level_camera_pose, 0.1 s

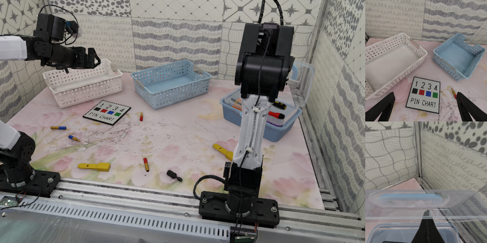R 346 416 894, 63 42 65, 73 -3 -69, 0. L -333 408 909, 27 53 80, 96 -14 -23, 94. Camera 638, 0 59 81, 100 0 0
R586604474563542565573497431000 L417602477527553580596486477094

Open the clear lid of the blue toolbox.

R588602477563539567573499432000
